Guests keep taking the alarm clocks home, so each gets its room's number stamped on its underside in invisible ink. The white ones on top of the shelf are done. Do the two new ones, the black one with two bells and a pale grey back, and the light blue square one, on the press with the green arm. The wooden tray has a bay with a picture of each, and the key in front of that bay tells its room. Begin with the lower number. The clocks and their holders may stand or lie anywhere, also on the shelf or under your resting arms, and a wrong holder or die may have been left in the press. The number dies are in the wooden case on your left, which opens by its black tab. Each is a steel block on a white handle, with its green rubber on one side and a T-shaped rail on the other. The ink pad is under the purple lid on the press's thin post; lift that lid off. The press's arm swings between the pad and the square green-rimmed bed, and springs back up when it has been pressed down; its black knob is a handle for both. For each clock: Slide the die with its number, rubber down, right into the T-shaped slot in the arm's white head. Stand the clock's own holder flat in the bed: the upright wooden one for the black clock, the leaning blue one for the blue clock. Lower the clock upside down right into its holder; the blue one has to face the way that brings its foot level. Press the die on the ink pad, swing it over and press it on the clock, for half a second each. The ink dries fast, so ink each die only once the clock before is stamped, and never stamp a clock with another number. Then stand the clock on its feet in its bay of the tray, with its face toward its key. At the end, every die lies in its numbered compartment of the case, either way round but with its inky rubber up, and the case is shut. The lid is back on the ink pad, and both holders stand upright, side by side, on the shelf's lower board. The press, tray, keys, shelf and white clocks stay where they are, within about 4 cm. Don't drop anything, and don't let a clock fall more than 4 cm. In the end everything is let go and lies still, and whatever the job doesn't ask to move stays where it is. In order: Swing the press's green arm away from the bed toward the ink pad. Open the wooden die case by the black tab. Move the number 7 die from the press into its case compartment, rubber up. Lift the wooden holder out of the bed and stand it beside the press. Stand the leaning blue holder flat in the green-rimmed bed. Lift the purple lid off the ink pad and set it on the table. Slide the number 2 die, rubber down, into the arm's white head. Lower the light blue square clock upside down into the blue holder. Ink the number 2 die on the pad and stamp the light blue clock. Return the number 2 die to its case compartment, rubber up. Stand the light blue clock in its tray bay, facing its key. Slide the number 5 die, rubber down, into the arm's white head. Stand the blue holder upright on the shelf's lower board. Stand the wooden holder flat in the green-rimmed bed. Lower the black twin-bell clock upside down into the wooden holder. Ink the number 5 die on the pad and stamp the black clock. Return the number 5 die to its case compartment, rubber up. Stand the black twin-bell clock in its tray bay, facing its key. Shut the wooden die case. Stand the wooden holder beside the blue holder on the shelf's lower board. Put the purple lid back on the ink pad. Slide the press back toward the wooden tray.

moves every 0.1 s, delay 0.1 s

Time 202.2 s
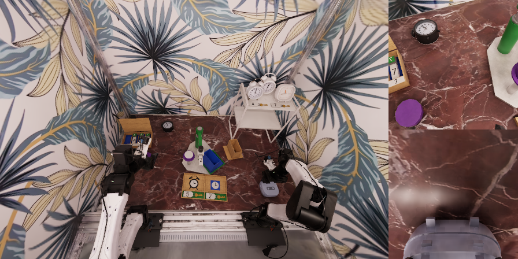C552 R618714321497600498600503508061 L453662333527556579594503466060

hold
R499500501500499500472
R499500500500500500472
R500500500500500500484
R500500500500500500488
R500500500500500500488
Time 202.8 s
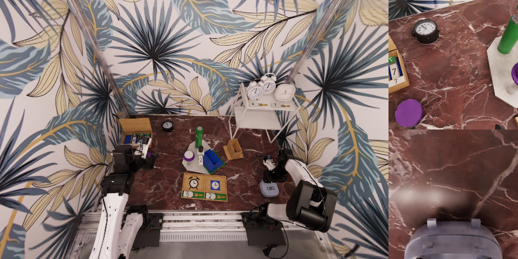C552 R618714321497600498600503509045 L453662333527556579594503466060

R500500500499500500488
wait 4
R500493501
R500487501
R500481501
R501476501
R501480500
R501486499
R501490498
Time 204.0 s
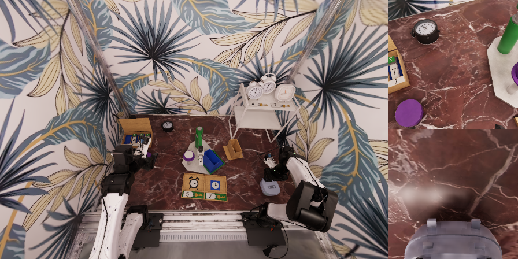C552 R618711322496600497599504509045 L453662333527556579594503466060

R501491499
R502491500
R502491501
R502492501
R502495501
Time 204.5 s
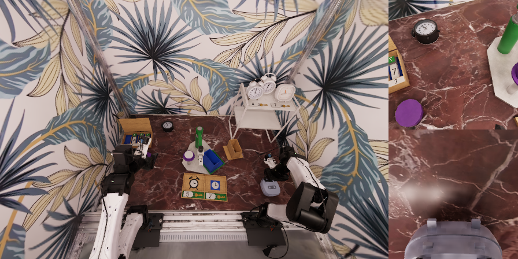C552 R618709322497600498600504509045 L453662333527556579594503466060

R501498500
hold
hold
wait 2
R501487500 L517496502503500494500
R501473500 L534492504505501488500
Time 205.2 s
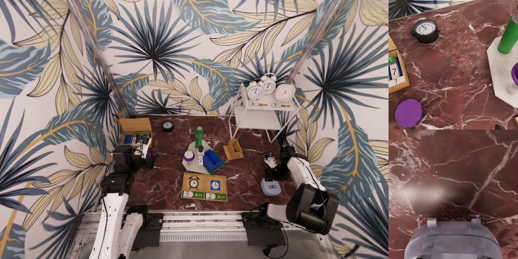C552 R618708322497600498600504509045 L453662333527555579594502466060

R494460503501502502490 L555488506509501480505
R486456503501503506490 L563483509511497474505
R464460507501508517490 L566479510513494470508
R444465513502512528490 L565475512513490468506
R429468519503515535490 L562475510513488469507
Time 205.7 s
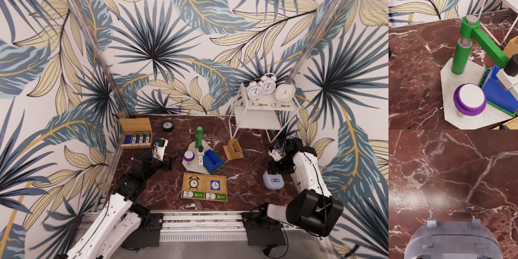C552 R613690327490599506599510505045 L483661332549538578587482454069

R424469523503517539490 L562478508512487469500
R423467526503518541490 L561481501512487471500
R423464528504519542490 L559482496511487472500
R423462531504520542490 L557484489511488474500
R424459534505520543490 L554486485510488475500
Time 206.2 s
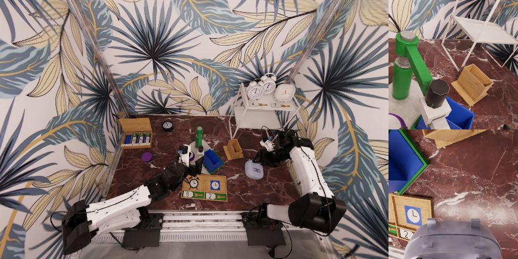C552 R586679335451586516586550489045 L515663328555518581581465453073

R426455537508520542490 L551490481508489478500
R428453538509520542490 L549494478507490481500
R437459534507517538490 L538488493505491483500
R447462533506514534490 L530480509504491484500
R467471528505510524490 L513477514503492487500
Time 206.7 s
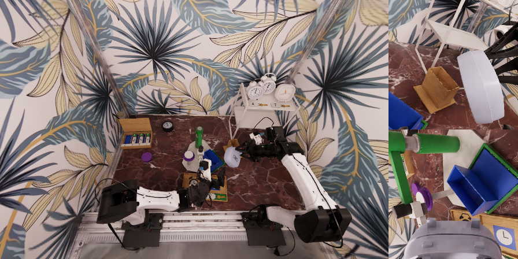C552 R561667345427559535554581477045 L537668320553505584577457454073

R481479520505506516490 L504482511502494491500
R490485513505503510490 L499491506501496496500
R492490507505500507490 L499496504
R493493504505498505490 L500498504
R493494503505497504490 L500499504
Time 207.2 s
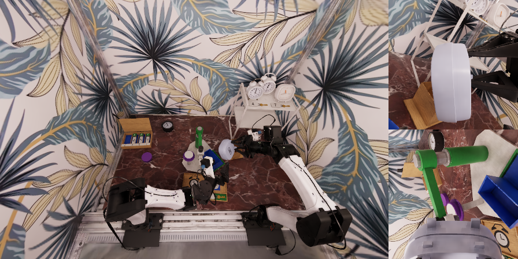C552 R557663350424550541543586474045 L538663322550499587576452456073

R494495503505498503490 L501499503
R496495503504498502490 L501500502
R498496502503499501490
R499497502
hold
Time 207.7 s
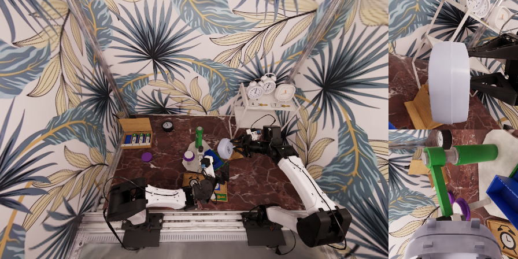C552 R556662350422547541541588478045 L539663323549499587576451457073

hold
hold
hold
L504501509
L507501519501499500500
L510501524502499500500
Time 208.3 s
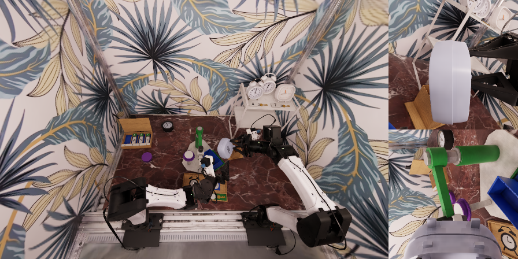C552 R555661350422546541541589478045 L539663326546499589577451459073

L511501521
L511497514502502499500
L511494510502503498500
L510493507502503498500
L509495506502503499500
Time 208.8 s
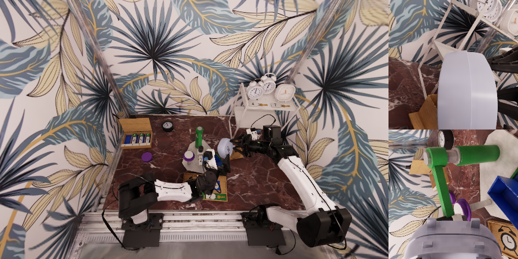C552 R555661350422546541541589478045 L542664334544499590579452461073

L507497504502503499500
L507497504501503499500
L507497504501503499500
L508496505501503499500
L507497504
